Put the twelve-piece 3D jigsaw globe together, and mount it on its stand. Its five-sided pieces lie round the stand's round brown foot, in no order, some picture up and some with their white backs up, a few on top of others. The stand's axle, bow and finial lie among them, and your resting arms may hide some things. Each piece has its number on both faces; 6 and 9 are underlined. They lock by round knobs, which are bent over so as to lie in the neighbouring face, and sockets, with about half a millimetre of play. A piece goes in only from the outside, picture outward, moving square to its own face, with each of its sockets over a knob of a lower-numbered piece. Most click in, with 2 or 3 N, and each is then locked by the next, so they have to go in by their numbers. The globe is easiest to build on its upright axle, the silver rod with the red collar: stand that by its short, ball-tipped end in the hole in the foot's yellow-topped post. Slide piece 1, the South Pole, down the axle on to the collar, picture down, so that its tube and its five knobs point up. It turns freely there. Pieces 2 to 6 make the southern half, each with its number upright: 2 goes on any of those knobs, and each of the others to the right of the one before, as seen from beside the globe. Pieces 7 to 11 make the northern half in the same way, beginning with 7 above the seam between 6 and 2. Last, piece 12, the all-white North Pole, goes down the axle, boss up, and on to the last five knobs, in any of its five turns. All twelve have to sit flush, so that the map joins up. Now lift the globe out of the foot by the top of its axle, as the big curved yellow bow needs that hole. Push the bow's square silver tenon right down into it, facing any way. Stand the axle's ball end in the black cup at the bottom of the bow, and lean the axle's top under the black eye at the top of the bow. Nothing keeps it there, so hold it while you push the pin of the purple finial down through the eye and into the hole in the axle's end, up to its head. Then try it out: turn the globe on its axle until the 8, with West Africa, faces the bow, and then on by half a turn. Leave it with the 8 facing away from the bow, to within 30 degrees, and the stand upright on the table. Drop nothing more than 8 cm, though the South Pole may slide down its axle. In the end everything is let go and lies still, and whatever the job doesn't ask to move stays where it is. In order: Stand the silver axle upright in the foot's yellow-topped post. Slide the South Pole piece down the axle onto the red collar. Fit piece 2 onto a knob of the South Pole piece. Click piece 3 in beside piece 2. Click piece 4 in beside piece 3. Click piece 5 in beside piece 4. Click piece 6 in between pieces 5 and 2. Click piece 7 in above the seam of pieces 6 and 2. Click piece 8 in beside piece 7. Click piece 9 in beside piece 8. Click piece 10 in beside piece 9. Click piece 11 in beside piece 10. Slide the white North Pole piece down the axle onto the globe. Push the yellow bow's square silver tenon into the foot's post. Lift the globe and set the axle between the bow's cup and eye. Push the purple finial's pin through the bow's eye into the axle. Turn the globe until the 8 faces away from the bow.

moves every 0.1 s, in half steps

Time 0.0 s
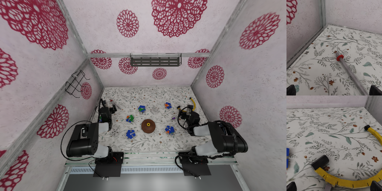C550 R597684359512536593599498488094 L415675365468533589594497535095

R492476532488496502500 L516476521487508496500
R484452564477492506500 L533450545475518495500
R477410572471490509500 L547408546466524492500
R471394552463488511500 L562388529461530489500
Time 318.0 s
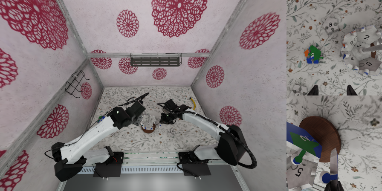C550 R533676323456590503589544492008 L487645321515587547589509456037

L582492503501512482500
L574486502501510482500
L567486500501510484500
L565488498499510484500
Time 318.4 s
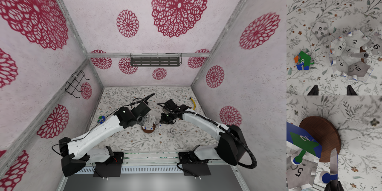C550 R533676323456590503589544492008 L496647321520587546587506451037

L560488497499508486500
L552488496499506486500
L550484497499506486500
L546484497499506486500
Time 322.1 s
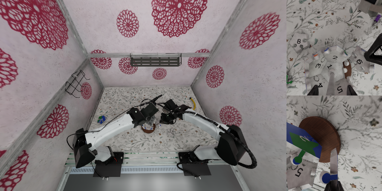C550 R533676323456590503589544492008 L511655325529585544584499446037

L496502501
hold
hold
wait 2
L498498502500498500463
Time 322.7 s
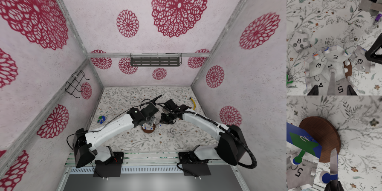C550 R533676323456590503589544492008 L511655325529585544584499446027

L498500502500498500463
L498498500500498500485
L500498500500500500492
L500498500500500500492
L500498500500500500492
L500498500500488500492
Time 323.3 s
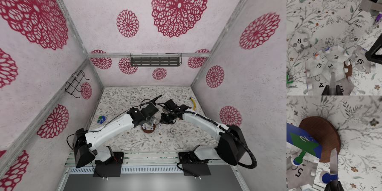C550 R533676323456590503589544492008 L511655325529585544584499446010

L502500498500476500492
L502498498500466500492
L500498500500460502491
L498498500500456500492
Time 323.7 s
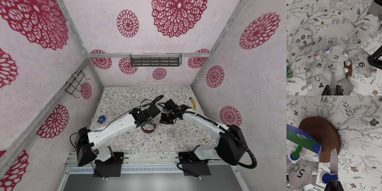C550 R533676323456590503589544492008 L511655325522585547591500458010

L496498501500454500492
L491506498498466502492
L491510496497478505491
L489516494495488507491
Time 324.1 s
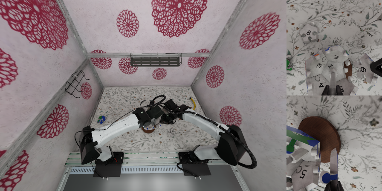C550 R533676323456590503589544492008 L511655326515585550596499472010

L488520490494494509492
L486524488492496512491
L485530485490498514491
L485530485490498514491
L485530485490498514491
L485530485490498514492
L485530485490498514491
L485530485490498514491
L485530485490498514491
L485530485490498514491
